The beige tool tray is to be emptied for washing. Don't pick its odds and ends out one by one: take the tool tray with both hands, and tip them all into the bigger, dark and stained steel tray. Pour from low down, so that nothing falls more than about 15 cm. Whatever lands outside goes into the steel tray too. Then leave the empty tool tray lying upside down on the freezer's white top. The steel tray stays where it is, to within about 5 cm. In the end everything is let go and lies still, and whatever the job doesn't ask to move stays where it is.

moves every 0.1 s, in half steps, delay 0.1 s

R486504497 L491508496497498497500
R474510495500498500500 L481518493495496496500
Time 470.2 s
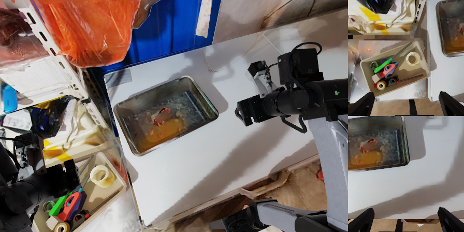C560 R556625330483587545594500535092 L428627281483588544593500536092

R452518490497496501493 L466532487490494492489
R436520489499496502493 L457546484487494489489
R425518489501498503490 L455550483486494486486
R423518490503500503493 L461550485487496484491
R430514493505504504500 L468542488489498485500
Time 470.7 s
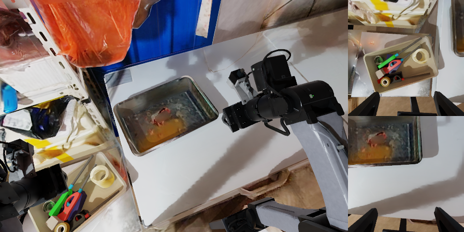C560 R544631327480590539590501543081 L419634278484592536591499542076

R430516493504504506491 L473540487490498486491
R429518495504506506492 L473540486490498486491
R423522494502504505500 L474542484489498485495
R444516502503506503500 L483532487492500486500
R441520503501506503491 L483534489492500486490
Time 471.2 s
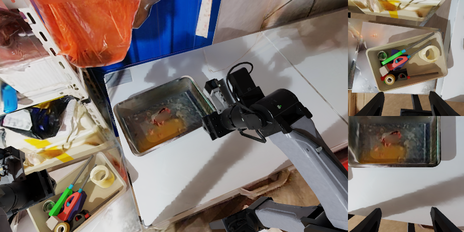C560 R529636323477590538588503547071 L411641275488595529589497546065

R435524501501506503491 L482534487492498486490
R420528495500500504495 L476540484489496483495
R441522499 L483532487492498486500
R442522501501504503491 L483532489492498486490
R434522500501504503491 L480528486492498488490
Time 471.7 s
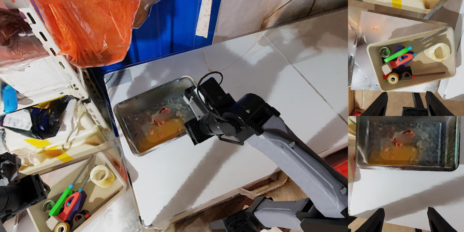C560 R517641321476590536587504550061 L406648273493597522587495549053

R417530494501500503495 L472534483490496486495
R436520499 L479526488493496489500
R438516500502502505490 L477522487493496491489
R434516500502502505490 L475518488495498492489
R416524496502500505495 L467526485491496490494
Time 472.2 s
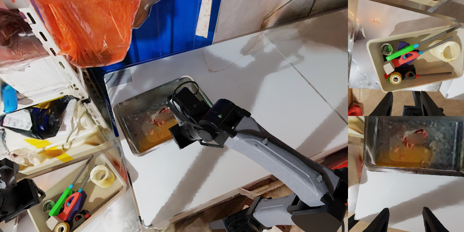C560 R504647318475591533585504552047 L401655271499599517585492552038

R432514500502502505500 L475522486493496491500
R430506503503502508489 L475522486490496492495
R424502503505502510489 L471520485491496495495
R408508499505498510495 L464528482488494491500
R428508498503500508500 L473522481490496492500
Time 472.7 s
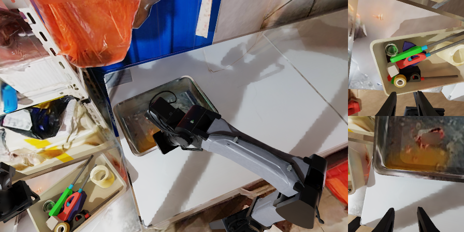C560 R491654316475592530583505555034 L395661270504599513582490556030

R429510501503500508491 L472524483490496492500
R425508499503500510491 L473524481490496492500
R409514498503498510500 L467530479488496491500
R426512498503500508500 L477524481488496491500
R427514496502500507500 L477524481488496491500
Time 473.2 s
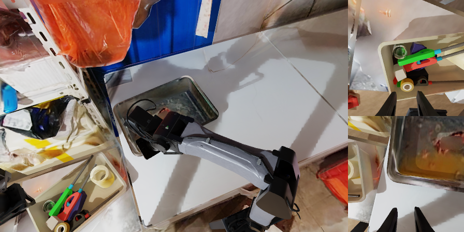C560 R478660314473592527581506559026 L388667268508599508580489559030

R424514497502500507500 L477524481488496491500
R410518496501498509500 L472532477487494489500
R429516496502498507500 L483526477488496487500
R430520493500498506500 L486526475488496487500
R426520493500498506500 L488524476487496489500
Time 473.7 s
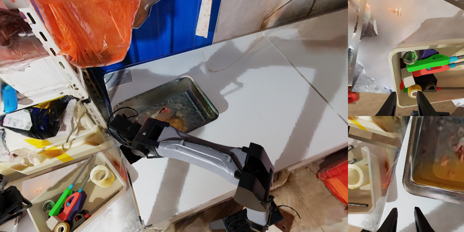C560 R466667313472593525579507561026 L382674267511599504578489562030

R411526492499496508500 L488526476488496487500
R409538487500496506500 L490530475486496486500
R413540486498496506500 L493528474487496484500
R425530489497498507500 L498520476488496487500
R434524492497498507500 L502512477490496488500
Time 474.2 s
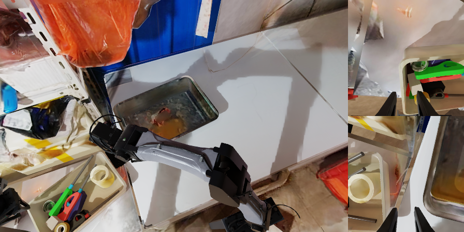C560 R451675311470592524576508564026 L377680266513599500576490564030

R445520492497498507500 L509506478490498488500
R448518491497498507500 L510504480492498488500
R457516488498498506500 L512504479492498488500
R462514488498498506500 L515502478492498488500
R466512489498498506500 L516500480492498488500
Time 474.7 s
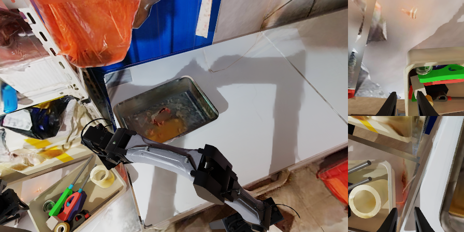C560 R444679311469592523575509565026 L376682265514599499575490565030

R465510491498500506500 L516500480492498488500
R467512492498500506500 L516500480492498488500
R469510491496500505500 L516500480492498488500
R472512489 L516500480492498488500
R472512489 L515498482493498489500
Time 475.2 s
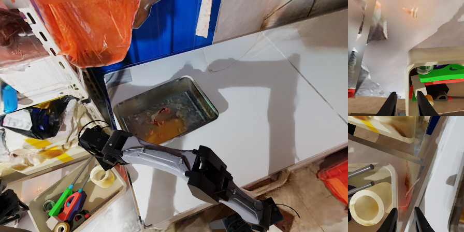C560 R441682311468592523575509566026 L376682265514599498575490565030

R476510489 L516498487495498492500
R481508488 L511496493498500495500
R483504487 L508498497
R485502488 L507498498
R485502488 L507498498
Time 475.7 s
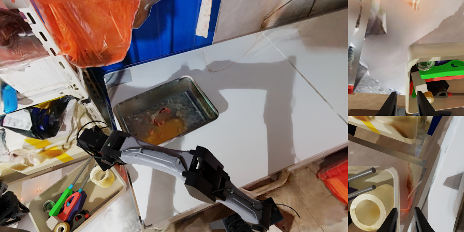C560 R440683311468592523575510566026 L377682263517598496574489566030

R487502489 L507498498
R487502489 L507498498
R487502489 L507498498
R487502489 L507498498
R487502489 L504498500
R487502489 L504498500
R487502489
R486502491
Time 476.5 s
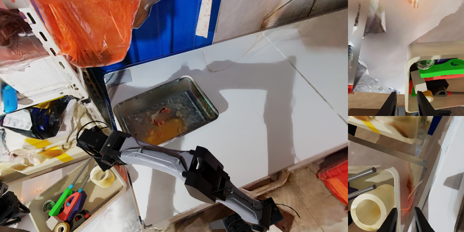C560 R439683311468592523575510565026 L377682263518598496574489566030

R491502495
R496502499
hold
hold
R493512502 L504510500497500497500
R487522501 L505524498496500494500
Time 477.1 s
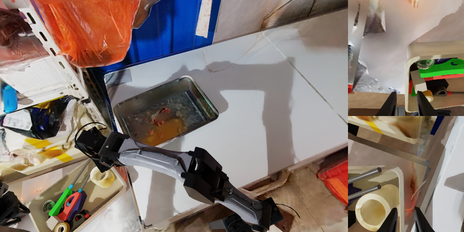C560 R438683310467592522575512565026 L377682263518598496574489566030

R482532502 L508536497492502493500
R480538503 L510550495491502490500
R477534504 L513556494489502489494
R476530506 L513556494490502492494
R478526507503498503495 L510554497491502495495
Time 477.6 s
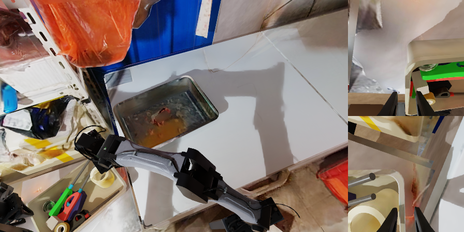C560 R435690310468592521575511565026 L379687261524597492574488566026

R481522506501498503495 L504550500493502497500
R485516505 L500542504
R485512505 L500538504
R490512505 L502536505496500500500
R489514507 L502536507
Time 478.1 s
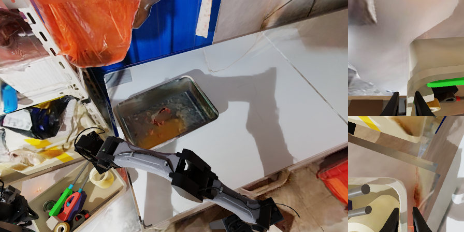C560 R433694311468592521575511565021 L381693260527596488574487566023

R490514505 L502536507496502500500
R489514507 L504536506494500498500
R491514507 L504536506
R493510506501498503494 L504530506496500499493
R496506505501498503494 L502524505497500501493
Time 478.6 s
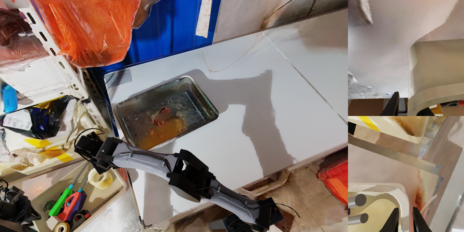C560 R432697312468592521575511565020 L381696260528595487574487566021

R496504505 L502520507
R500506504 L500520504
R503506503 L500518504
R503506503 L500518504
R505506504501500498495 L500518504497500501495
R505506504501498498495 L500518504497500501495
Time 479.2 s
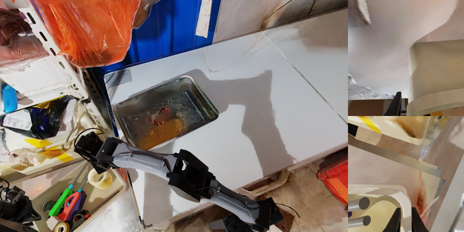C560 R431697312466592521575513565014 L381697260528595487574487566015

R505506504 L499516504
R505506504 L497516503
R505506504 L497516503
R505506504 L497514501
R505506504501500498488 L497510501499498502488
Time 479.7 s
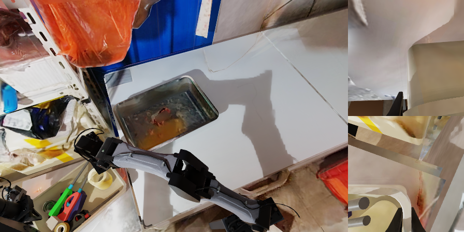C560 R431697312466592521575513565011 L382697260529595486574487566012

R505506504501500498488 L497510501499500502488
R505506504501500498494 L496510500499500504495
R505506504501500498494 L496510500499500504495
R505506504501500498494 L496510500499500504495
R504506501 L496510500
R504506501 L496510500
R503506499 L494510500
R503506499 L496510500
R503506499 L496510499
R504506501 L496510500
R504506501 L496510500
R504508500 L496510500
R503506499 L496510500
R503506499 L496510500
R501486498503500503494 L501492496499500502495
R496466499506502507494 L507474492502502501495
R495436496510504514494 L514448486
R495406496512508519494 L522424481506506502495
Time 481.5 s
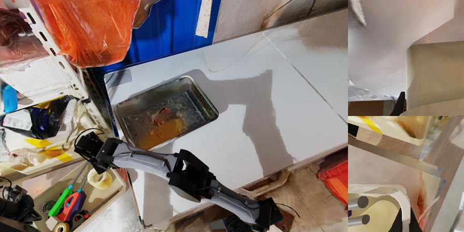C560 R430697312465591521574513566006 L382698260529595486574487566006

R497380492516512525494 L530400477507508503495
R495352490518514531494 L535378475510510502495
R489358496519512529494 L531386480508510501495
R499354491519516529494 L543386476509512499495
R509358488518518531494 L553392473508514497495
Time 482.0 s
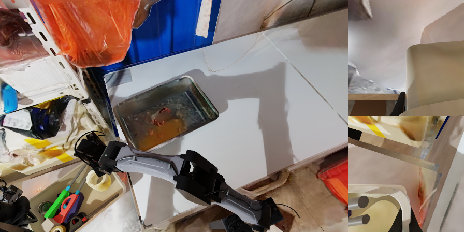C560 R432690309462589526576514564006 L382690259524596488577489563006

R529356475517524530494 L564392471507518494495
R537354469515524529494 L572390469507518494495
R524370481513520527494 L566406472503514493495
R532384482512518526494 L575420477502512490495
R546396481510520523494 L584432483500514489495
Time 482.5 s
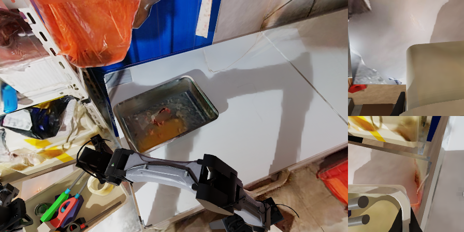C560 R440679302461586532580514558006 L386680257519598490582489556006

R542404484509518523494 L582438482500512489495
R550402498509516523494 L590438494499510491495
R557406507509514523494 L598440501498508493495
R557412509509514521494 L597446503498506493495
R558418518509510521494 L600450508498504493495
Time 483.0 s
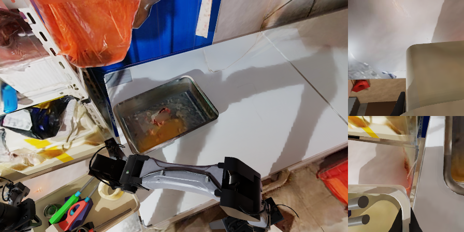C560 R454677298465587534584514552006 L397677256520597487586489550006

R557424524509508521494 L602454513498502493495
R557430526509506521494 L601458515498500493495
R557432530509504521494 L602460517498498493495
R556436534509500521494 L602464517498496493495
R551438534508498518494 L601466515498494493495
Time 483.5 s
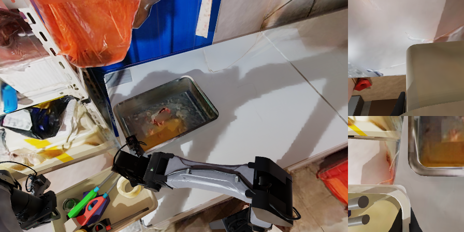C560 R470676300468588535587513547006 L410676261520597484588489546006

R554440538508498518494 L602468517498492493495
R553444540508496518494 L602470519498492495495
R552446537508496518494 L598472518498492495495
R552448539511496517494 L597472520500492496495
R552450539511496517494 L595474519500492496495
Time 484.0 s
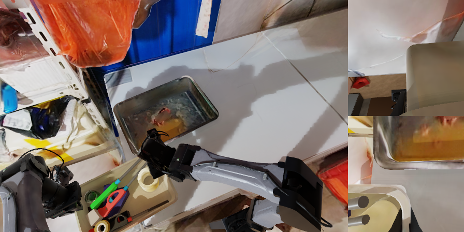C560 R486676305470589533588513546006 L426677267521596481589489545006

R549452536511494517495 L589474519500492496495
R552454537509494516494 L590476521500492494495
R553456540509494516494 L590476521500490494495
R550456536510494514495 L585476519502490494495
R550458536510494514494 L586478522502492494495
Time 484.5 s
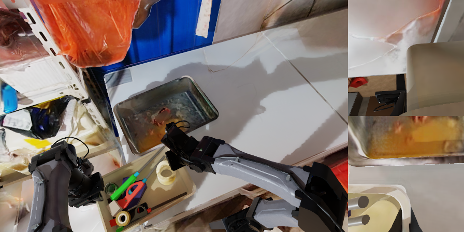C560 R502677312471590532588512545006 L442678274522595479589489544006

R554460538510494514494 L585480524502492494495
R546462532510494514495 L576480520501492496495
R550468532508496512494 L574486524504494495495
R553474531507498509494 L573492528504496495495
R542476525507498509494 L560492523502496494495
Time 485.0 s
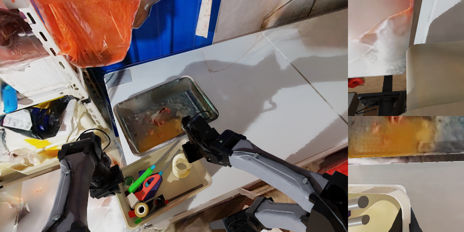C560 R515678318472590532588512545006 L455679280522595480589489545006

R545482523505500508495 L560498527502498494495
R546488524503500508495 L560502529
R549494523502500507494 L558506528
R546498520502502505494 L552508526503500497495
R534502513502502505494 L537510521
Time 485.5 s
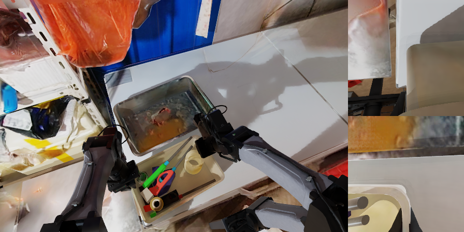C560 R527682322473592530589511545006 L466683284523595478589489544006

R523506507502502505494 L527512514503500499495
R512500502502502505494 L516504508
R507500498500500504494 L509502504
R504500495499500504494 L506500502
R503498497499500504514 L506500502
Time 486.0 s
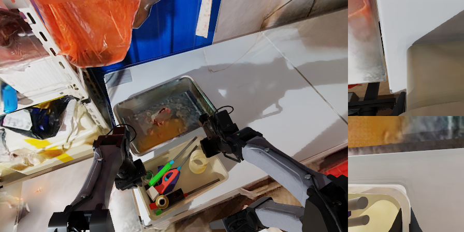C560 R531685323474592530589512544006 L470686286523595478589489543006

R503496497499500504512 L506498502
R503494499500500504509 L505498504
R503494499 L505498504
R501494498 L505498504
R501494498 L505498504
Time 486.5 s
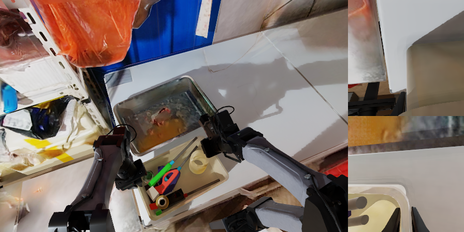C560 R531685323473592529589512543017 L470686286523595478589489543006

R501494496496498500500 L505498504
R502496494491498496500 L505498504
R503494493481496493500 L503498503
R506488489473494487500 L503500503
R508482486465494485500 L503500503
R512486475456492481500 L503500503
R518490464449492476500 L503500503
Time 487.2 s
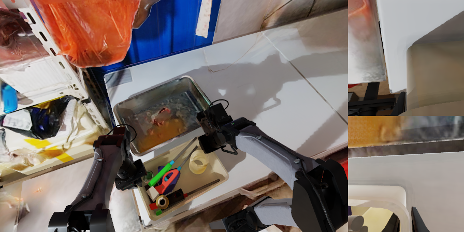C560 R530686325478596518589512543017 L470686286523595478589489543006

R523492457445492475500 L503500503
R525490452443492474500 L503500503
R526488448443492474500 L503500503
R526484448445492475500 L503500503
R525482450449494476500 L503500503
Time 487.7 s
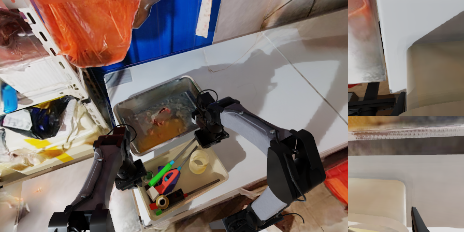C560 R531688324492599490589511544017 L470686286523595478589489544006

R523480455456494481500 L503500503
R520478458461494483500
R519478462469496486500
R517478466475496488500
R516478470480498490494
